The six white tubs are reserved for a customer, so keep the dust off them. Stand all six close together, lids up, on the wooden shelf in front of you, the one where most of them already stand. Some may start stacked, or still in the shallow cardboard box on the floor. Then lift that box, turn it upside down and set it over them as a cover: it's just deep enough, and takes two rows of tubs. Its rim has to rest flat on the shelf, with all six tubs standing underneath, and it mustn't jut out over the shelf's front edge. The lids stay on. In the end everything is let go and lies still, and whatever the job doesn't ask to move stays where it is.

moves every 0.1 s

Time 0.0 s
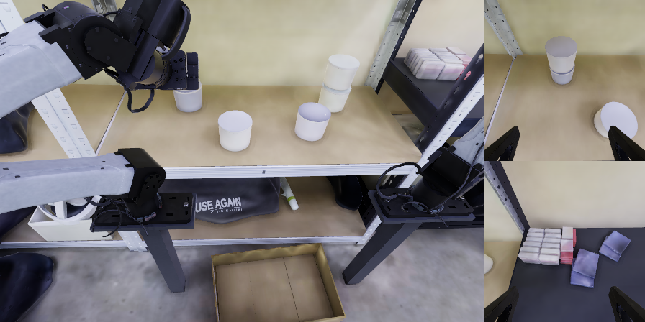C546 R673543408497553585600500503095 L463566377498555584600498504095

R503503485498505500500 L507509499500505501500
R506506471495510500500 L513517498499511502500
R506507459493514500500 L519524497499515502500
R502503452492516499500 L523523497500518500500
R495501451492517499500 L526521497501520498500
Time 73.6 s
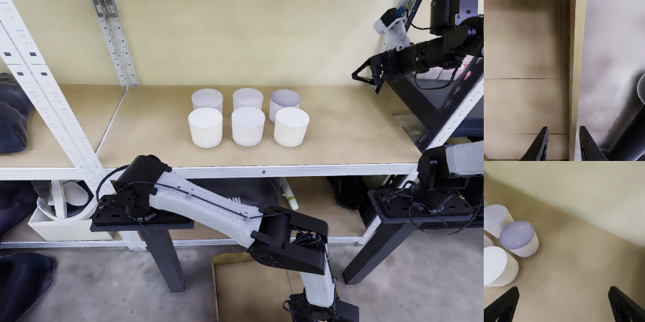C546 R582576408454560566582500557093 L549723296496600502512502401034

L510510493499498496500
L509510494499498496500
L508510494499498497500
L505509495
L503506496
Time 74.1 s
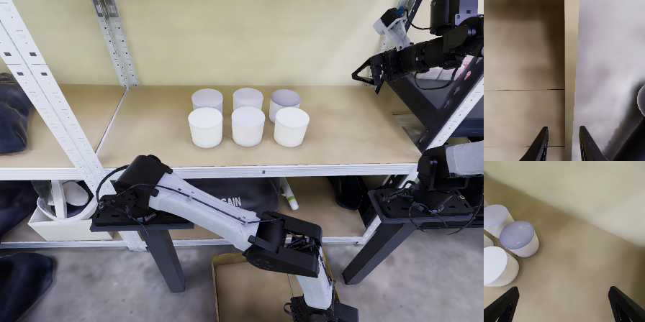C546 R582576408454560566582500557093 L551726295499600501512501401034

L500503496
L500501497
L500501497
L500501497
L500501497
L501501497
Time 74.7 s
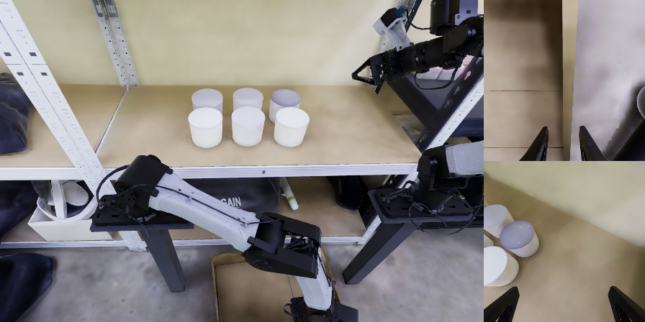C546 R582576408454560566582500557093 L551727295499600501513501401034

L500501498
hold
hold
hold
L500500500500500500466
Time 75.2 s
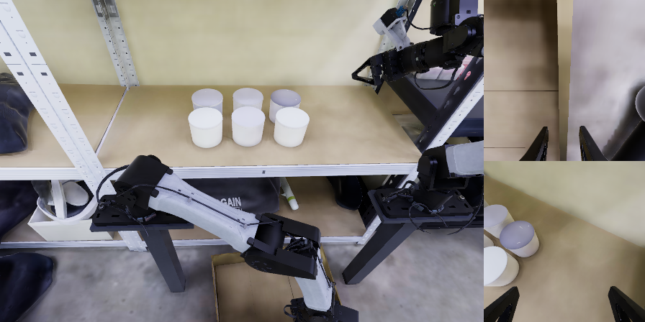C546 R582576408454560566582500557093 L551727294499600501514501401023

L500500500500501500466
L500500500500501500487
hold
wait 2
L500478496
L500455491
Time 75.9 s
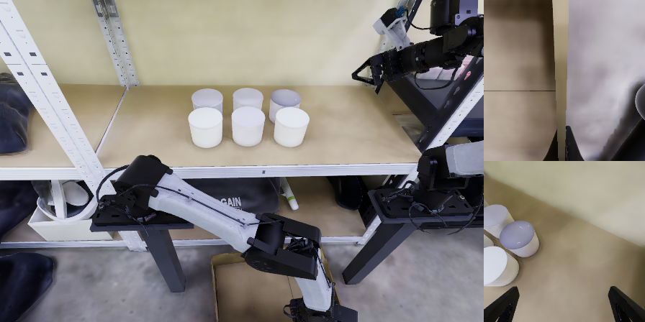C546 R582576408454560566582500557093 L548726294497600501513501401005

L502456491
L520462487499499495496
L536470485497499491496
L531475489497498492496
L527478491498499493496
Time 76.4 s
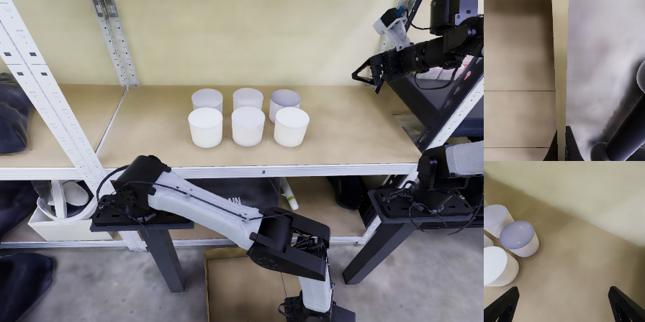C546 R582576408454560566582500557094 L545721294493600502512503401005

L526478491498499493496
L525479492498499494496
L521484494498499495496
L512491497499499497496
L503499500
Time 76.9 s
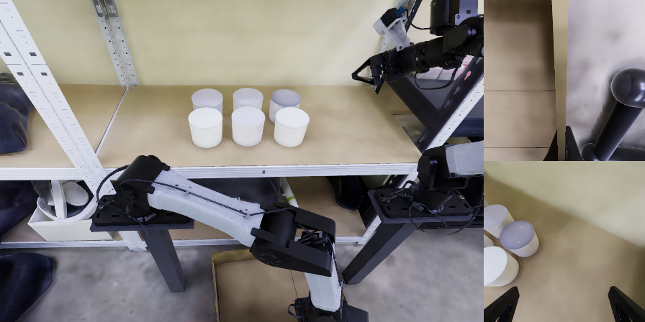C546 R582576408454560566582500557094 L552715291500600500513500401005

L496503503
L495503503
L495503503
L495503502
L495503502
L495503502
L495503502
L496503502
L496503501
L496503501
L495479499506500497496
L494455497511499493496
L498431494515498487496
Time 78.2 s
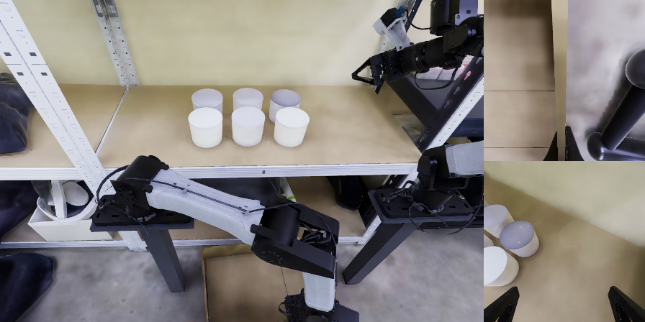C546 R582576408454560566582500557094 L542711293494600506514507401005

L519415485514498478496
L536434484508498477496
L534436488507496475496
L521438495508495476496
L505429501509494477496
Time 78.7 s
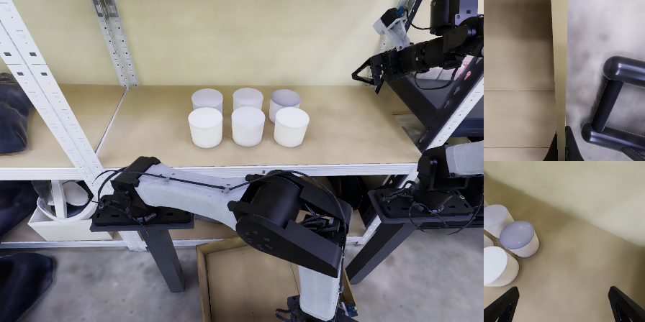C546 R582576408454560566582500557094 L543686289512598517517515403005

L507421495508494475496
L518415487503494470496
L521412486500493467496
L519414488497491467496
L517415489495490468496
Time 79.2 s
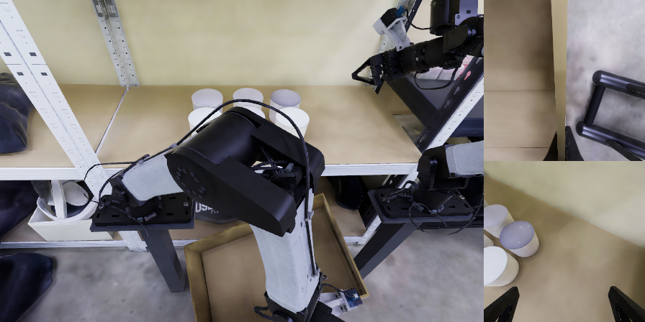C546 R582576408454560566582500557094 L540659286534592521525513404005

L517417488492490468496
L518417487490490468496
L519418490488489468496
L519418493487489468496
L519419498486488469496
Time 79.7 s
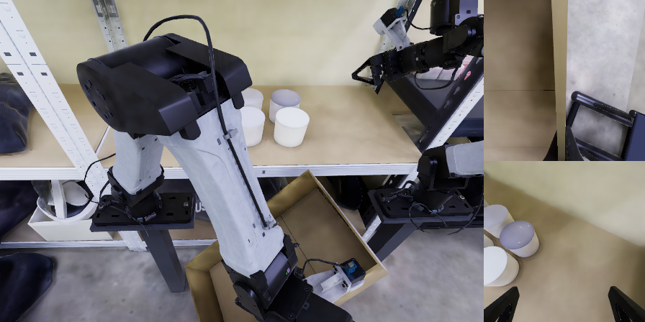C546 R582576408454560566582500557094 L541630283559580515537490408005

L519419502485488469496
L520419506484487470496
L520418510484486470496
L521417515484486470496
L521417519484485469496
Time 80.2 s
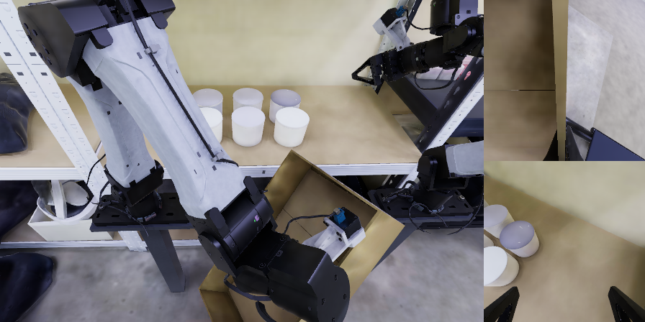C546 R582576408454560566582500557094 L542605285576564510541464416005

L521416526484484469496
L522415533484482469496
L519434525488486475496
L516433528488486475496
L514430532488485474496
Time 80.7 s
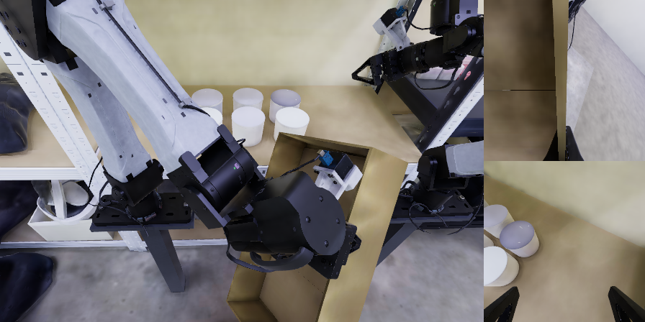C546 R582576408454560566582500557094 L545586295587548514542445428005

L511421541485483471496
L511430532488485474496
L508430533487486474496
L504431536486485474496
L500424544483484471496
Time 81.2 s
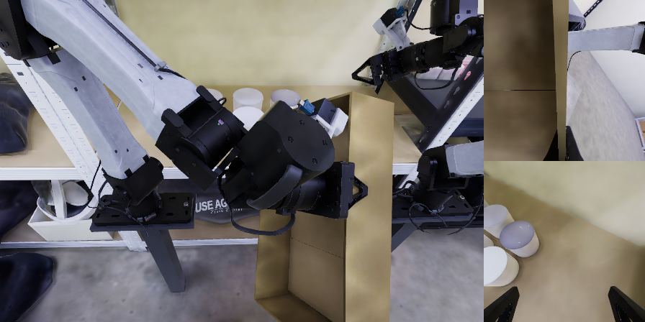C546 R582576408454560566582500557094 L546569308591533524541430442005

L500434534486486474496
L497435534486487473496
L494436537485487473496
L489430546483485470496
L491436535485488473496
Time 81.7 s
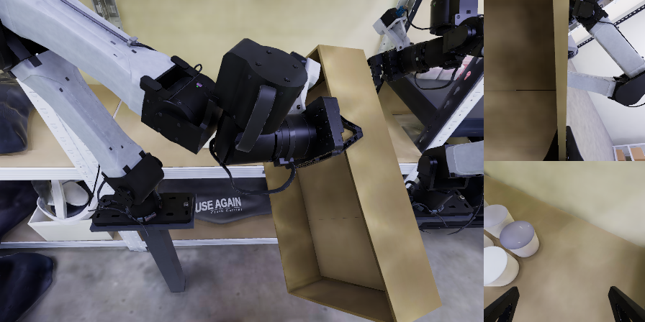C546 R582576408454560566582500557094 L543555322592519534533416457005

L488435534485489471496
L485438535484489471496
L479432543483487467496
L474428545482488464496
L470428544482489463496
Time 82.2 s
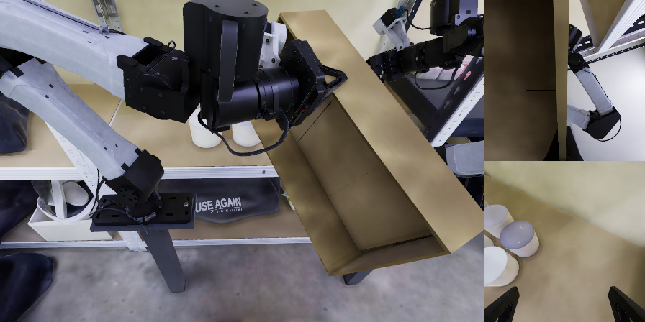C546 R582576408454560566582500557094 L536541336588504547518405474005

L478441529487493469496
L487454514491497476496
L495465502494500482496
L496469501496500484496
L496469501496501485496
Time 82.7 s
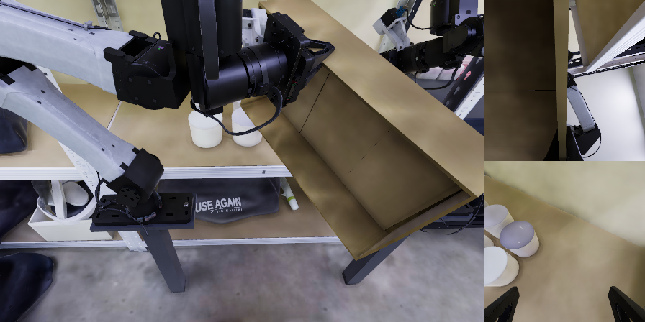C546 R582576408454560566582500557094 L532536341586498551509402481005

L497469501497501485496
L496470501497501485496
L496472501497500486496
L496475501497500488496
L497479501498500490496
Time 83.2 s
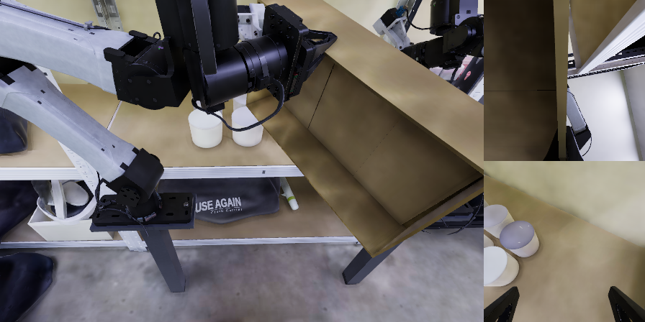C546 R582576408454560566582500557094 L532532341585493551503402482005

L497484501499500493496
L498488501499500495496
L498492500499500497496
L499495500
L500497500
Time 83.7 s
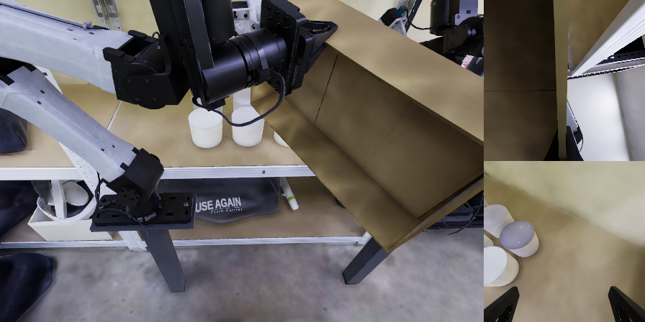C546 R582576408454560566582500557094 L531529342585489552497401484005

L500497500
L500497500
L500498500
hold
L501502499
L501502500
L501502500
L501502500
L501502500
L501502500
L491502512503496500496
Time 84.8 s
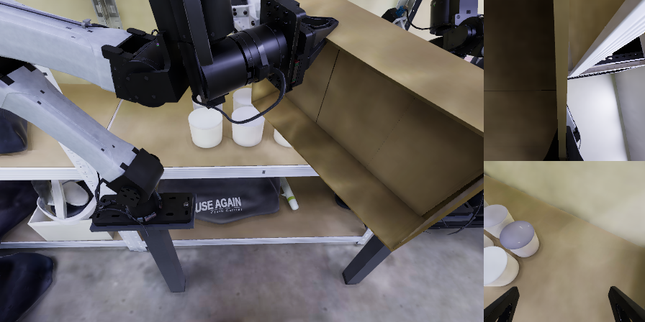C546 R582576408454560566582500557094 L531527342584488552495401484005

L482502524505491498496
L474503534506487497496
L480508525506490499496
L481510524507489500496
L480510525507488500496
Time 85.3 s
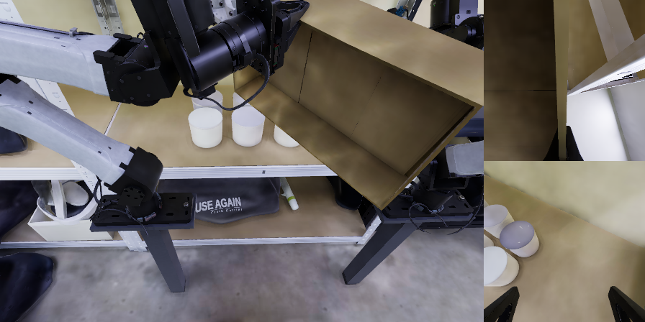C546 R582576408454560566582500557094 L522526354575481564493402479005

L474509531508485499496
L470506532507484498496
L469503530507484497496
L471503527506485498496
L472503527506484498496
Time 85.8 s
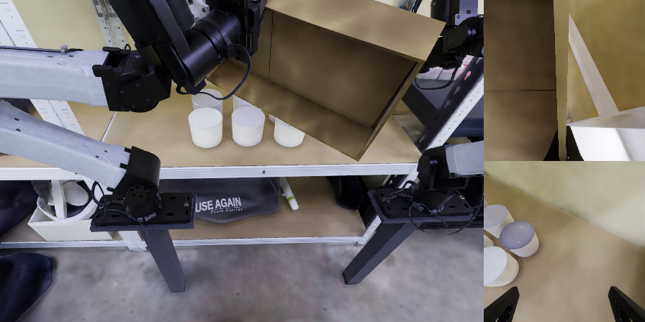C546 R582576408454560566582500557094 L509524367557473578493404472005

L472504528505483498496
L476505525505485499496
L478504528504484499496
L480503531503483499496
L485504528502486499496
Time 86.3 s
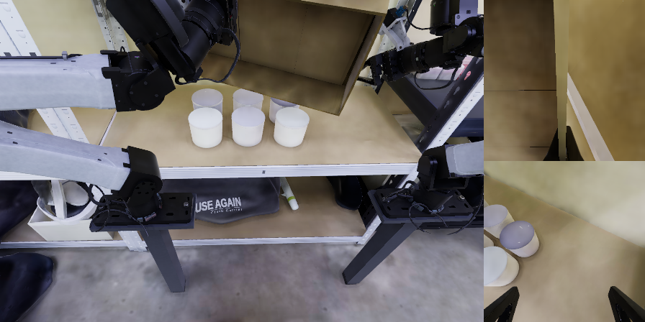C546 R582576408454560566582500557094 L496521379533466588494406466005

L493506532501487499496
L497506535500488499496
L497503540500487497496
L496499541501489495496
L496496540502491493496
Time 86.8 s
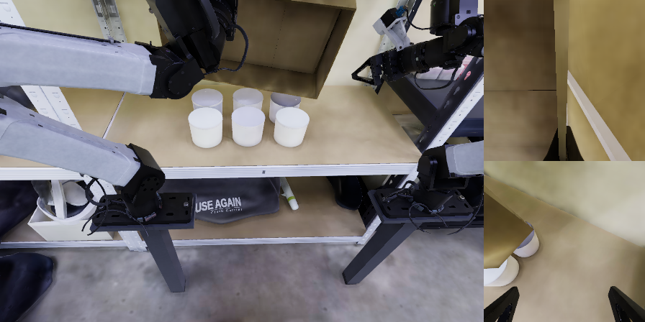C546 R582576408454560566582500557094 L493527397513471595504405470005

L495493538503492491496
L499493527503496492496
L502498528503497494496
L501502531503497495496
L501506539502496496496
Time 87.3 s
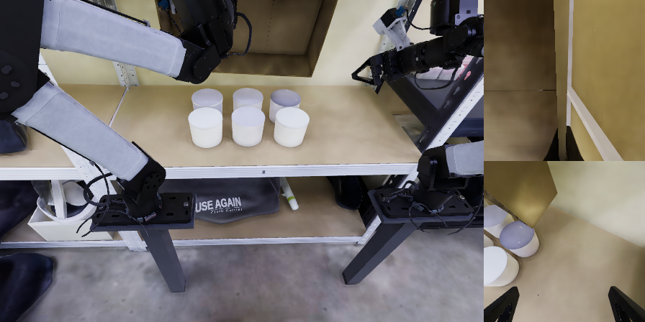C546 R582576408454560566582500557094 L490528412499471596503404471005

L502506530501498497496
L504509528500500497496
L505512528500501497496
L505518534498501497496
L505518527
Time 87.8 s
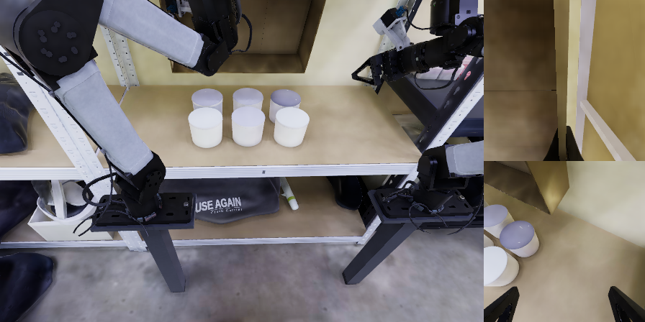C546 R582576408454560566582500557094 L489534425493475597503403475005

L507523523496502499496
L508527522494503499496
L510534525492503499496
L508532521492502500496
L509538519489502501496
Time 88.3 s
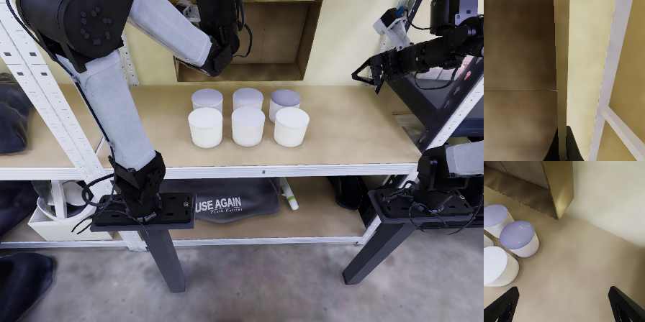C546 R582576408454560566582500557094 L490543434493482598501402482005

L509543518488502501496
L509544518487502501496
L507545516487502501496
L506541513488502501496
L504530508492502501496
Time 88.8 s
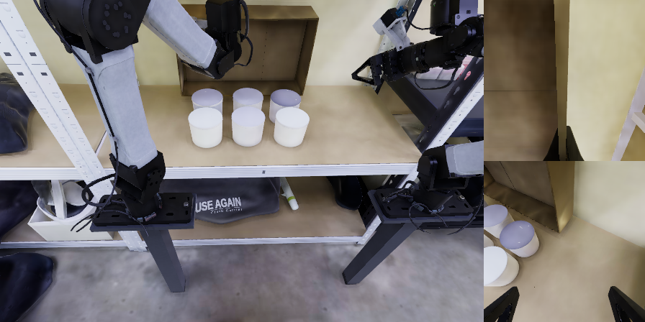C546 R582576408454560566582500557094 L491554439494494600501400494005

L504527507493501501496
L503525507494501501496
L503524507494501501496
L502520505495501501496
L502516503496500501496
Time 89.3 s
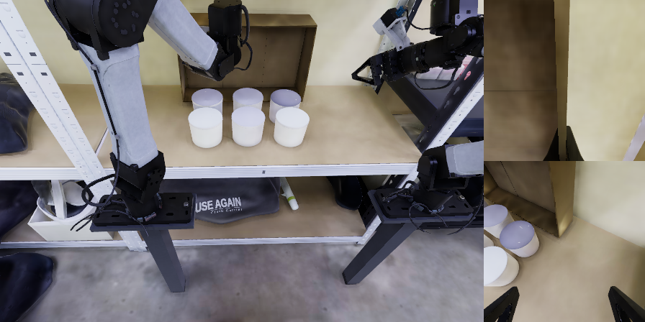C546 R582576408454560566582500557094 L491559441495498600500400498005

L502516502495500502496
L502519502494500503496
L502521502493500504496
L502523501493500505496
L502523501492500505496
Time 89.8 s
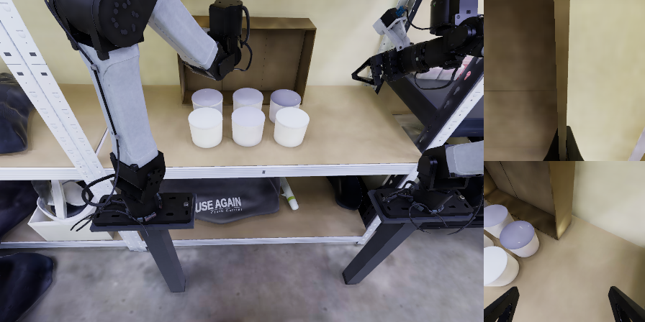C546 R582576408454560566582500557094 L492561441495501600501400501005

L501522501493500505496
L501522501493500505521
L501523500493500505521
L501523500493500505540
L501525500493500505540
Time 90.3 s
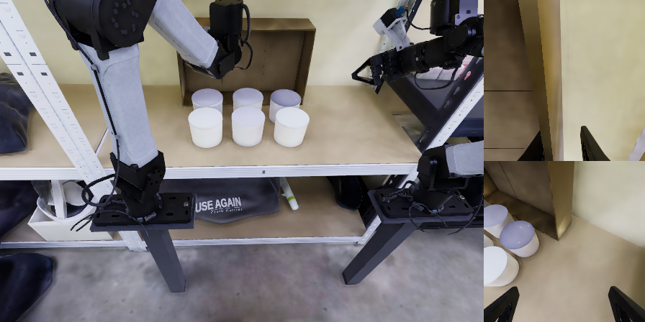C546 R582576408454560566582500557094 L492560441495501600500400501046

L501526499492500506540
L501526499492500506524
L501525499493500506510
L501523499493500505500
L500518499495500504500
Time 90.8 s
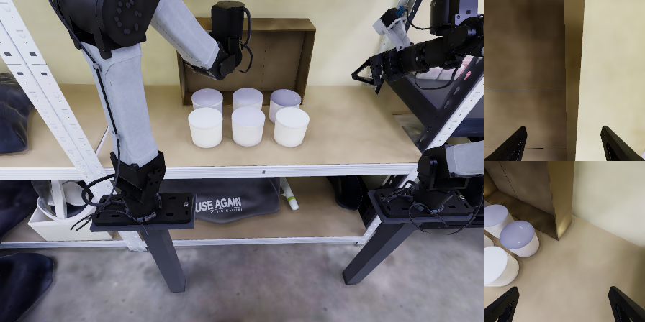C546 R582576408454560566582500557094 L492564442495505600503400505079

L500512498497500503500
L499507498
L499506498
L500504498
hold
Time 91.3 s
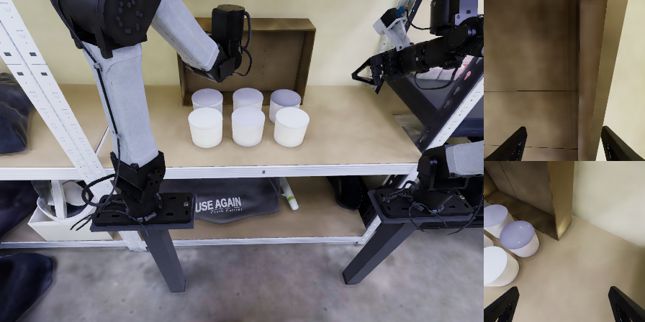C546 R582576408454560566582500557094 L492566441495507600505400507079

hold
hold
hold
R498501504501500501491 L500499485
R496503508502500502491 L499499470
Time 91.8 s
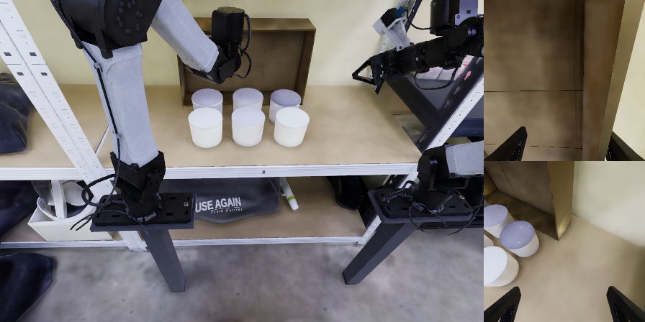C546 R582576408454559566582500557088 L492569439495509599507401509080

R494505511504499503495 L499495459
R492508515505499504489 L486485460507501499495
R491507517506499505489 L473487466510501501495
R491502517506499505495 L469487476511501502500
R490500518507499505490 L471484487512504507492
